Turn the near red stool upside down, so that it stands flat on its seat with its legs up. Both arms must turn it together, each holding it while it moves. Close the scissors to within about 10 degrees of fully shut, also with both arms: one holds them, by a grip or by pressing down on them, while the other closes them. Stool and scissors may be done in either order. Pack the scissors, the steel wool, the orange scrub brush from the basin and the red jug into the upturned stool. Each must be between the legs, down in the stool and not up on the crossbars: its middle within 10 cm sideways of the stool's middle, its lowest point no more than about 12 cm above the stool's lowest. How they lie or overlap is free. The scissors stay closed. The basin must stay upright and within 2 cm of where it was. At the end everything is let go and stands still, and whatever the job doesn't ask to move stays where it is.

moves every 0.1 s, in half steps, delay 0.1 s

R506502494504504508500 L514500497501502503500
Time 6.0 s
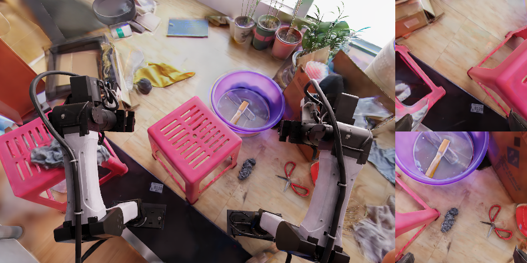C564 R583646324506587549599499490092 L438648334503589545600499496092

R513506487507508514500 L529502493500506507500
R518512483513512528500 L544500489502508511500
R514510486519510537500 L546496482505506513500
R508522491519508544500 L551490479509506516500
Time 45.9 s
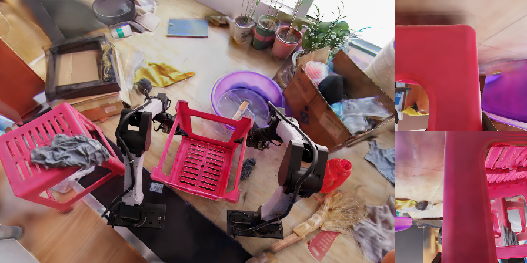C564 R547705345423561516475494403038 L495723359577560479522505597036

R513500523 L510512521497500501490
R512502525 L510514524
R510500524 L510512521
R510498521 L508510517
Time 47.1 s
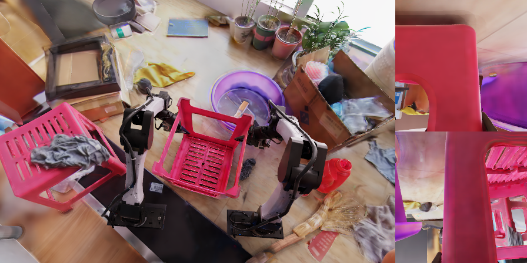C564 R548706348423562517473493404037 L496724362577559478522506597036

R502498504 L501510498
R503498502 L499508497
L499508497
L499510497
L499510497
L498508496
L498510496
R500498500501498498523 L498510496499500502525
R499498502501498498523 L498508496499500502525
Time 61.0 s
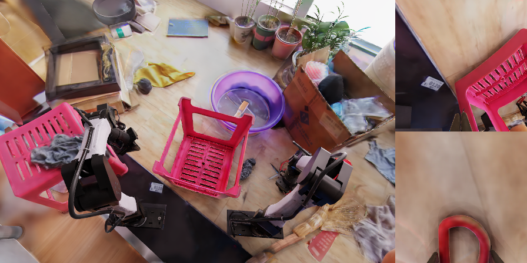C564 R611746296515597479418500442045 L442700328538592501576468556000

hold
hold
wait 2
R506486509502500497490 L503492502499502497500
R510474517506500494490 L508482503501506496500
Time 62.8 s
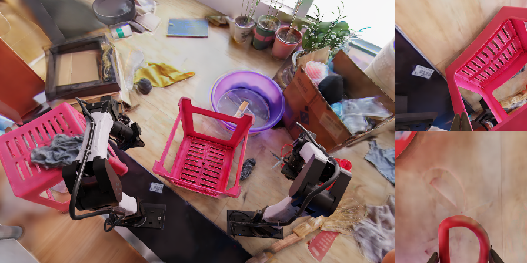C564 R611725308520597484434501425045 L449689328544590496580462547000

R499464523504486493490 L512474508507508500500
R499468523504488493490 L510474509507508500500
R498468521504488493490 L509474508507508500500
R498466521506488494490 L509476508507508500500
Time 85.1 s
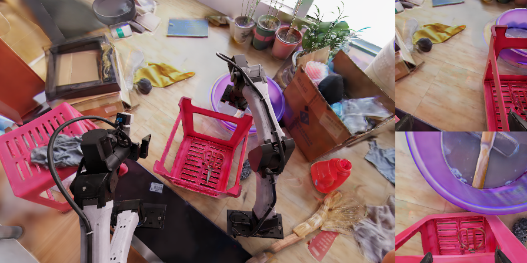C564 R541678370497597523592512462056 L452653325522554581596500473091

R519538537500492524506
R520544535500496524505
R521552526499498523500
R522560525497500522500
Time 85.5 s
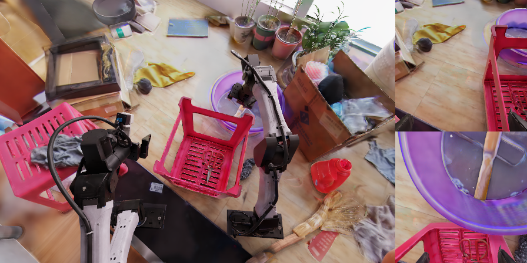C564 R548684377488596524589521461063 L452653325522554581596500473091

R520564523497500522500
R518564524500500522500
R517564521503500521500
R515564520505500521500
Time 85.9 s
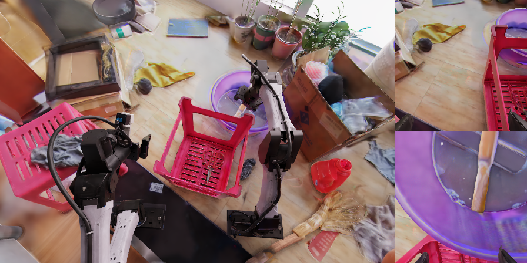C564 R555695382482595525586527456063 L452653325522554581596500473091

R517564518505500521500
R516564516507500522500
R515564513507502522500
R514568507507502522500
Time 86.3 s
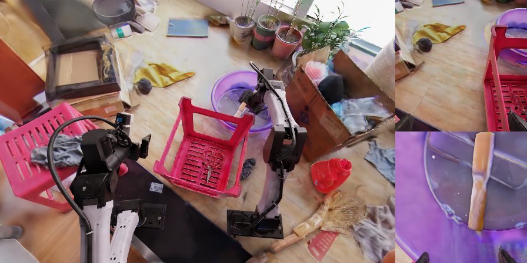C564 R561706385477593530581535453063 L452653325522554581596500473091

R513568506508502520500
R502546501505498518500
R498542499505498518500
R497536505509498516500
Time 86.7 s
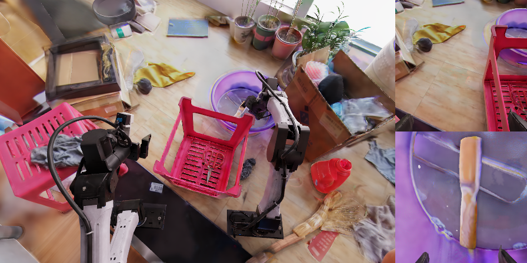C564 R566716387473590535577542452063 L452653325522554581596500473091

R499538502509498516500
R495528497504498512500
R488526499502498511500
R484522506504496512500
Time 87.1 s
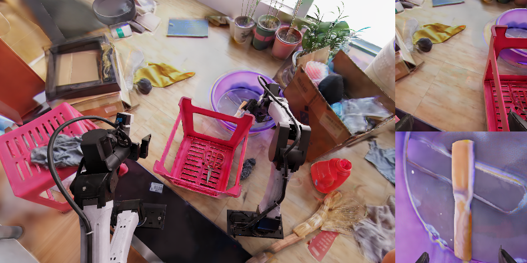C564 R568722387471588538575546452063 L452653325522554581596500473091

R483522508504496512500
R483522503502496511500
R484520502503498509500
R486518503503498509500
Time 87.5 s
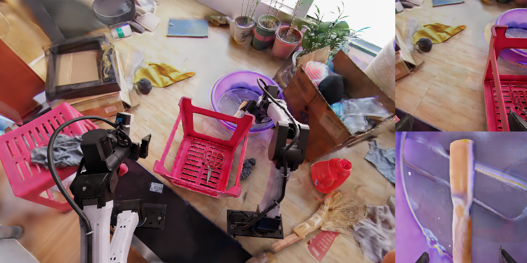C564 R568725388470587539574547453063 L452653325522554581596500473091

R486518503503498509500
R486516503503496509500
R487510501502496508500
R487504501502496508500
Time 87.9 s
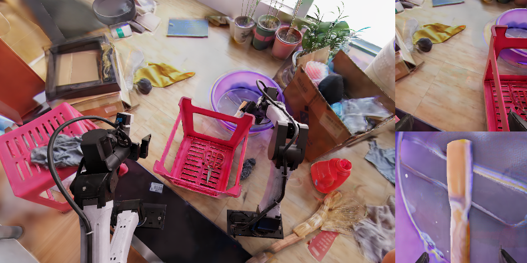C564 R568728388470586541574548453063 L452653325522554581596500473091

R487500501502496508500
R486500503502496508500
R486500503502496508500
R489500502503496507500
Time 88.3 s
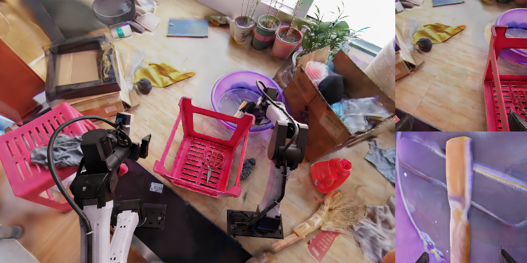C564 R567728388468586540573549453063 L452653325522554581596500473091

R493498503
R496496502
hold
hold
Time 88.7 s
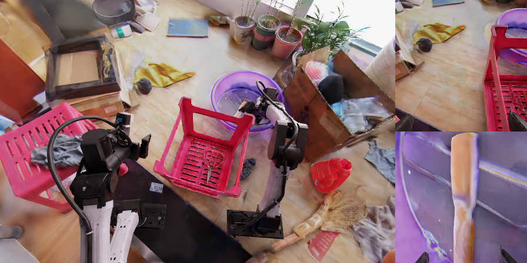C564 R566728388466585541572551454063 L452653325522554581596500473091

hold
hold
R494518508
R487534515
R479550520
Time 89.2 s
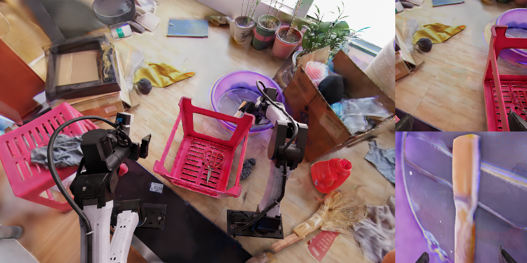C564 R566728389465584541572552455063 L452653325522554581596500474091

R474550524
R479524527
R475510534
R475504536507498497500
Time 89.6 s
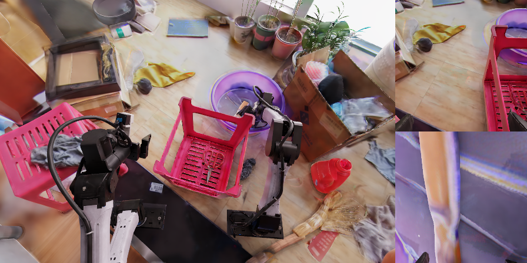C564 R565739389465585538571551452063 L452653325522554581596500474091

R478504533505498496500
R479508527
R480506525
R482504527505500496500
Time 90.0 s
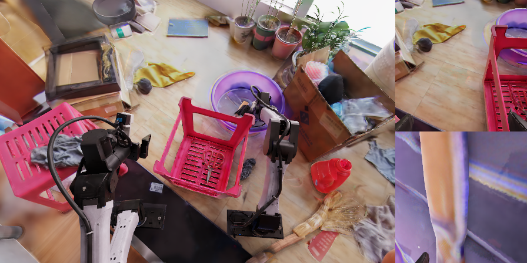C564 R563742392464585539571552453063 L452653325522554581596500474091

R484498523505500496500
R485498519
R484504516503498495488
R483510518503498495488
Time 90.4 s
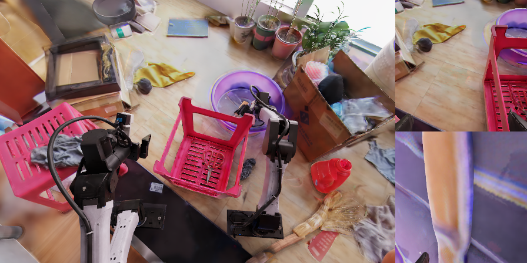C564 R563742393464584540571552453063 L452653325522554581596500474091

R483514518502498494493
R482512517
R482512512501498496489
R484512509501498496490
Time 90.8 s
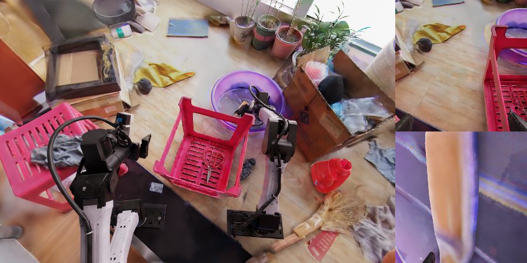C564 R563743395464584541571553454049 L452653325522554581596500474091

R486508507501498496460
R487506508499500494460
R488506507499500494475
R489506505499500494476
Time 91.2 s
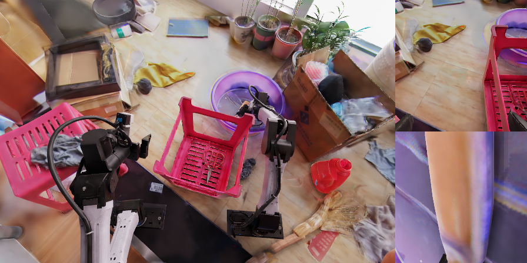C564 R562743395464584541571553454026 L452653325522554581596500474091

R493506500498500496476
R497506498498500499476
R499506497
R499506497
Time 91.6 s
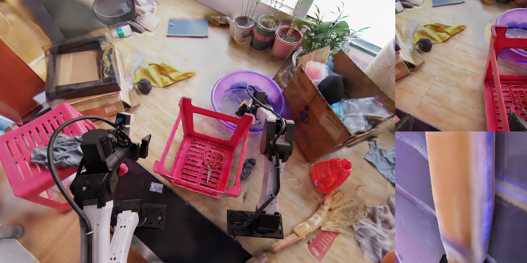C564 R561744396466584542573552455026 L452653325522554581596500474091

R499504497
R501504496
R501504496
R501504496
R501504496
R501504496
R501504496
R501504496
R501504496
R504490505501500498490
R507474512506500499490
R509456518507500500490
R512436522507500500490
R516416530512502501490
R518396541517502504490
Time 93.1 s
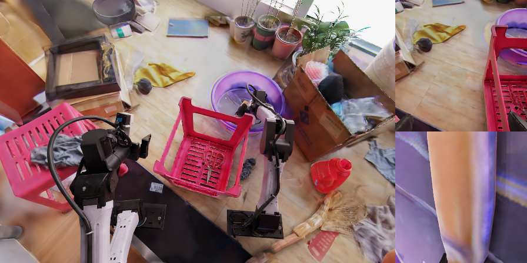C564 R561743395466586539573550453025 L452653325522554581596500474091

R519374547519502508490
R519352554522502510490
R519364554527502511490
R521350548524504514490
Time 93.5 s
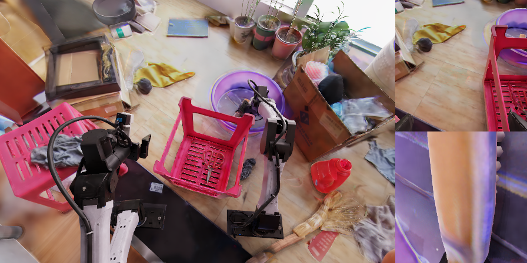C564 R561737396465587536572549451025 L452653325522554581596500474091

R520332535519504518490
R517338543524504514490
R516360547529502510490
R512344529524502511490
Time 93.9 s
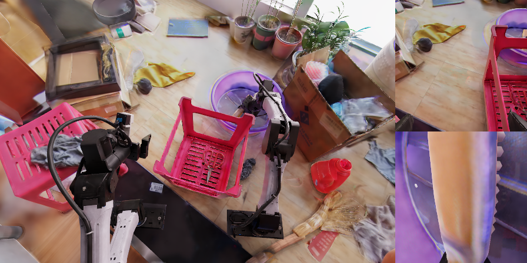C564 R563729397462586535568552448025 L452653325522554581596500474091

R509352526522502510490
R511362534529502507490
R512336529528504509490
R510344524525504510490
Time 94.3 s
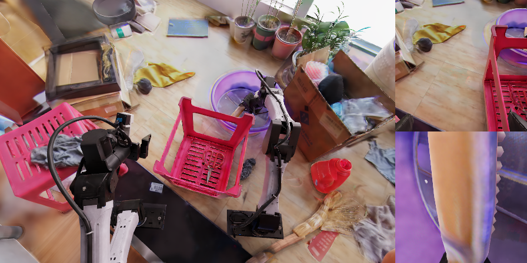C564 R562724397460585533566552446025 L452653325522554581596500474091

R512352532529504507490
R507328522529504507490
R506344516525504505490
R507352522528502505490
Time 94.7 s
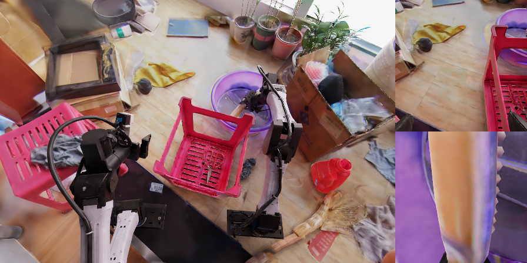C564 R562717395458585531563552443025 L452653325522554581596500474091

R502326516528504505490
R499342512525502505490
R501354520531502504490
R491332510531502501490
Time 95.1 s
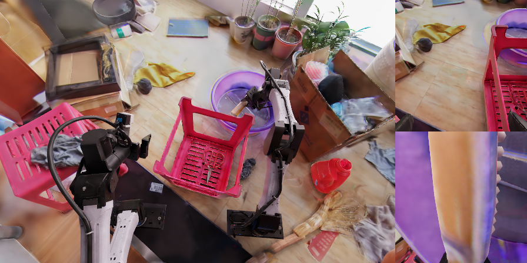C564 R562709394458585531562552441025 L452653325522554581596500474091

R489348505528502502490
R482320498530504498490
R482338502530502498490
R466324487528502495490
